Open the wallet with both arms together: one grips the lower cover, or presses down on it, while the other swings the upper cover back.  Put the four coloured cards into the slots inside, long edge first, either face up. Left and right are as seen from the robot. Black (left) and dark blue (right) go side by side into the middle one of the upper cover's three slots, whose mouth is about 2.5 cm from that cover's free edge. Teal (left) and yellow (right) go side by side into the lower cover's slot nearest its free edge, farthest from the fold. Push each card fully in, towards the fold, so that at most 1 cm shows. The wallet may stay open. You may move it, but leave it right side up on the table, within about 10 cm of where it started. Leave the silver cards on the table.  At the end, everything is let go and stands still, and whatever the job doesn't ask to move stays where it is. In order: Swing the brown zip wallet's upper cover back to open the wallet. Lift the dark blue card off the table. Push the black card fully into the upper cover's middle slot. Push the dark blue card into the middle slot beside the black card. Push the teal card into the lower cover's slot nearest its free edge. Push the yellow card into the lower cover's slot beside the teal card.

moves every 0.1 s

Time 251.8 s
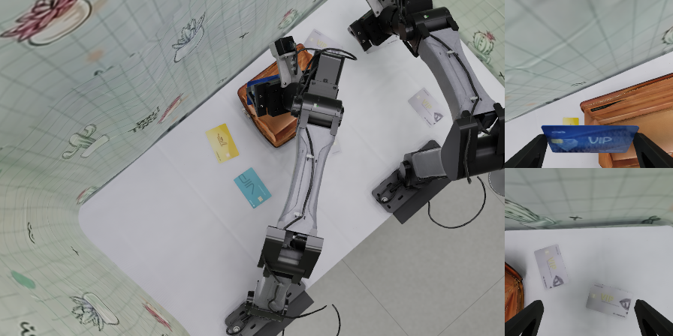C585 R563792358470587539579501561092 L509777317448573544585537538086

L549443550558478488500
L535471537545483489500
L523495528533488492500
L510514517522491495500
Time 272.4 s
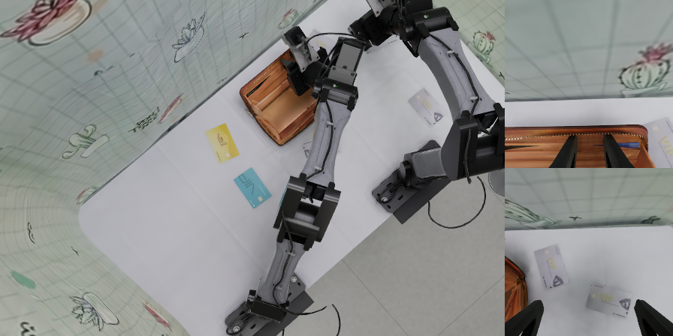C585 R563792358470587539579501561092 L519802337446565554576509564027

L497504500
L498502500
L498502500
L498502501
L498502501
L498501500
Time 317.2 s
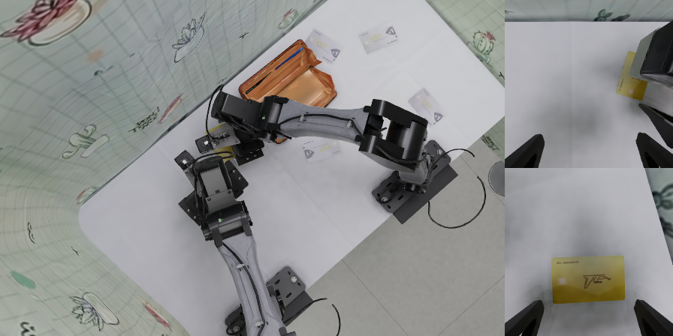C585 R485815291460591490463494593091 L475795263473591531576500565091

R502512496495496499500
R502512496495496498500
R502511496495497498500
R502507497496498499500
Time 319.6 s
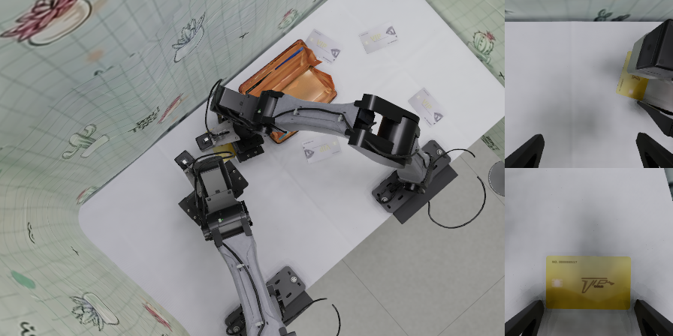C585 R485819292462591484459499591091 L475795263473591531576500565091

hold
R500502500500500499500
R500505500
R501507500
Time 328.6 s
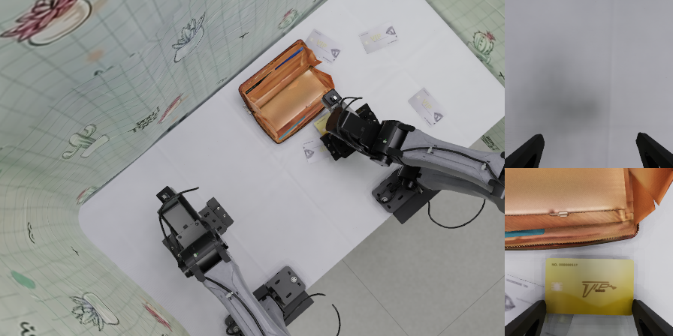C585 R551817300477592532581499559086 L469794241483597519576501565091

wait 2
R502501499
R502501499
R502502499
R502501499
R502501500
R502502500
R502501500
R500502502
R498502504
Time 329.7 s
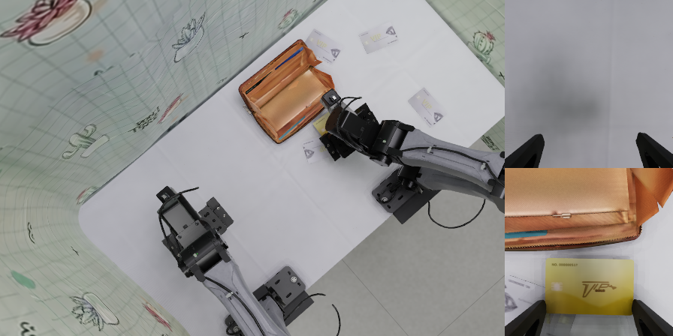C585 R550818300477592532580499560086 L469794242483597519576501565091

R496502506
R494501508
R491499509
R489497510
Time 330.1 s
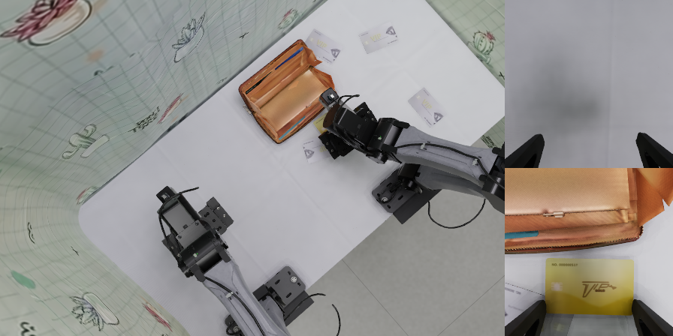C585 R550820301480593531580498559086 L469794242483597519576501565091

R488496510501499503500
R488496510501499503500
R490496508
R491496506
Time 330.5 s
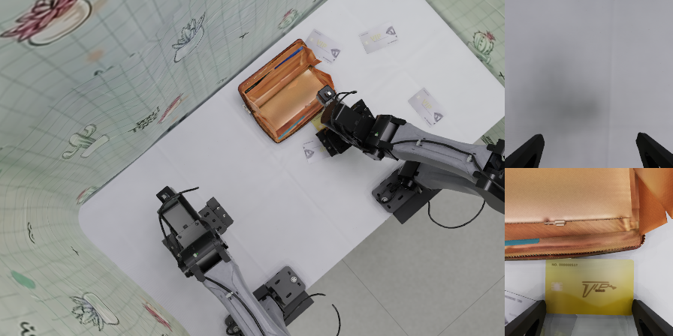C585 R549820302479593530580498560086 L469794242483597519576501565091

R492496506
R493495505
R493495505
R493496505
R493495505
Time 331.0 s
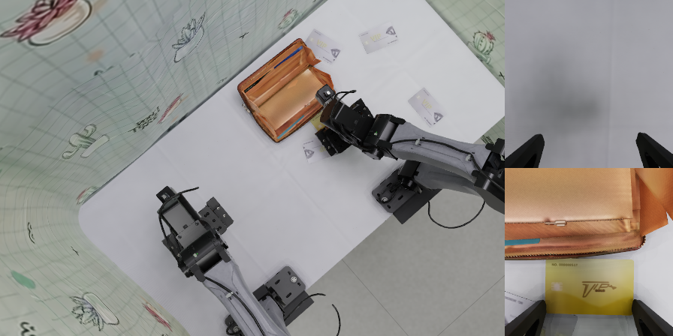C585 R549820303479593530580498560086 L469794242483597519576501565091

R494496504
R495496504
R496496503
R497497502
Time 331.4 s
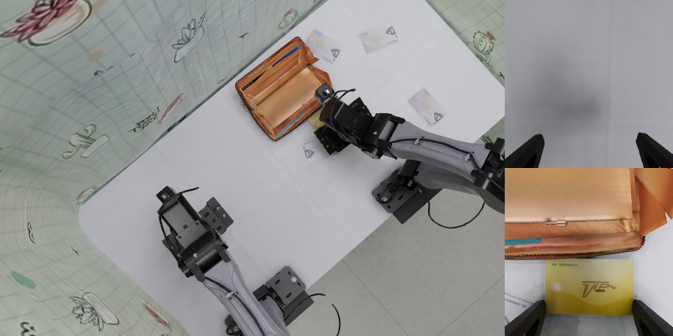C585 R547819303478592531580499560086 L469794242483597519576501565091

R498498501
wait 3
R502500499
R504500497
R504500497
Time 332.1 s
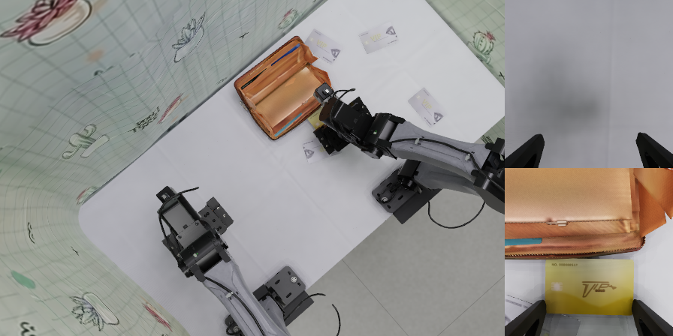C585 R547819304477592531580500560086 L469794242483597519576501565091

R504501497
R503501498
R502500499
R502500499
R502500499
R502500499
R502500499
R502500499
R502500499
R502500499
R502500499
R502500499
R502500499
R502501499
R502501499
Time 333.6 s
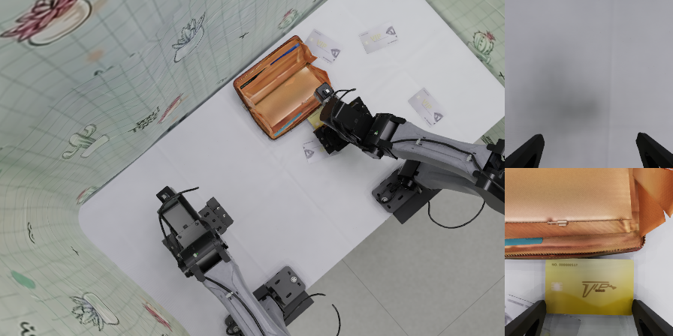C585 R547818304476592532580500560086 L469794242483597519576501565091

R502501499
R502501499
R505498495
R509496491
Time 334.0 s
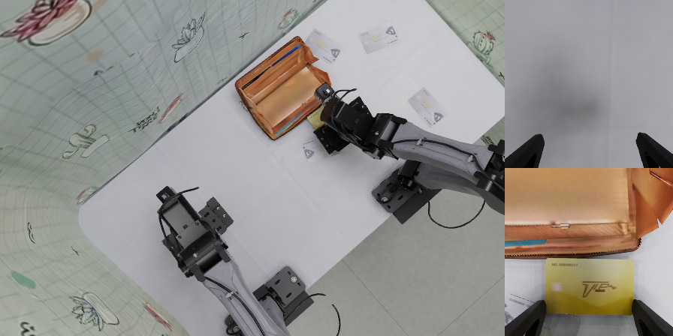C585 R547817304476592532580500560086 L469794242483597519576501565091

R512493488
R515494486498500497500
R516494481502500499500
R516492478507500502500
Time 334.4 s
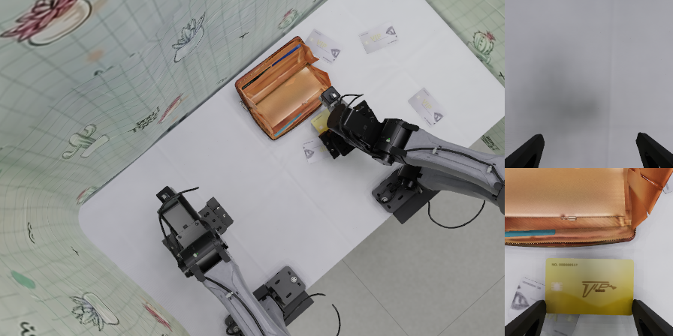C585 R548812300471589534578502562086 L469794242483597519576501565091

R514493479509500503500
R519502483508502501500
R520511492504505496500
R519515498502505494500
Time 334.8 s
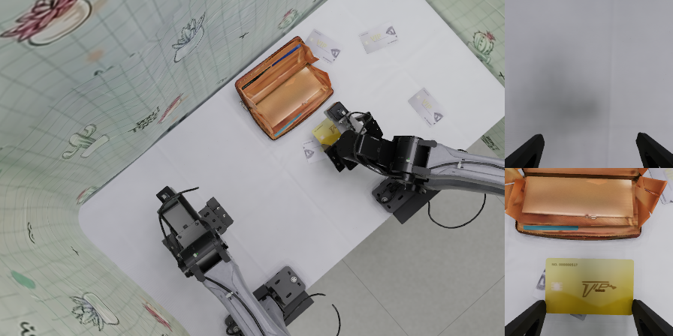C585 R548807294462584540576503565086 L469794242483597519576501565091

R516514502501505494500
R513514501501503494500
R512514500500502494500
R511514499500502495500
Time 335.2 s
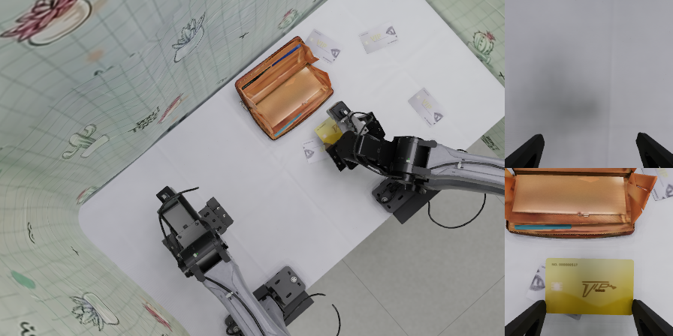C585 R550808295465584542578501563086 L469794242483597519576501565091

R509511499500501495500
R506507499500501497500
R502503500
hold
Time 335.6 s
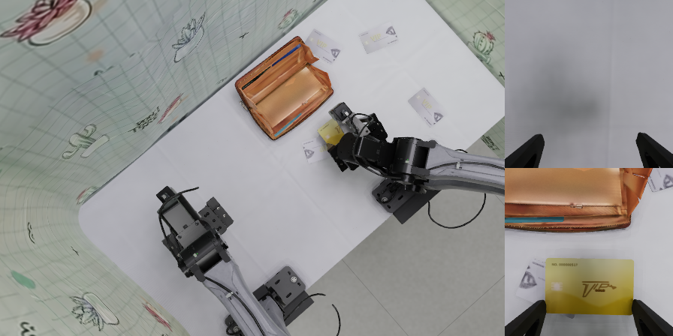C585 R552810295468585542579499562086 L469794242483597519576501565091

hold
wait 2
R499506503496502497500
R499513506492503494500
R497516507489504493500
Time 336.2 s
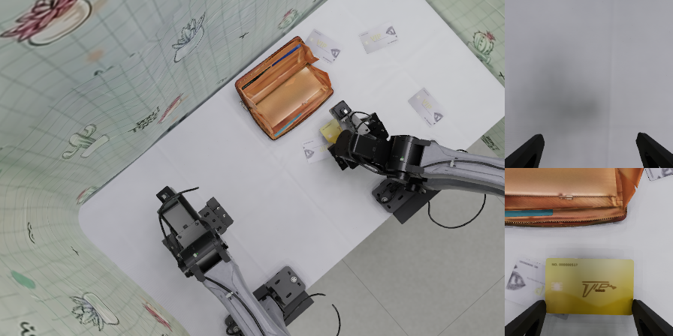C585 R554814296476588540581495558086 L469794242483597519576501565091

R491512508489503496500
R482502507492499502500
R476495508496497506500
R474492509498496507500
